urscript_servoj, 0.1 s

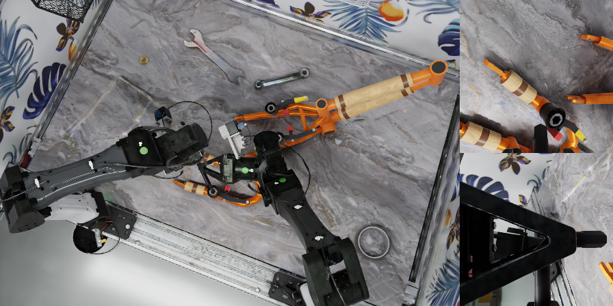R joints 41 95 51 9 -59 40, 205 61 164, -25 93 -28, 39 -17 -90, 10. L joints -46 76 65 -55 -10 -89, 233 107 163, 39 -16 -91, 63 -67 39, 34. Camera 15 -73 1181, 23 8 -97, 35 -94 0
servoj([0.7140, 1.6494, 0.8961, 0.1583, -1.0323, 0.6953]) # right
rq_move(227) # right
servoj([-0.8006, 1.3260, 1.1302, -0.9635, -0.1707, -1.5489]) # left
rq_move(163) # left

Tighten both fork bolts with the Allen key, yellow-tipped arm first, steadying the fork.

rq_move(255) # right
servoj([-0.8030, 1.3265, 1.1340, -0.9651, -0.1678, -1.5441]) # left
rq_move(255) # left
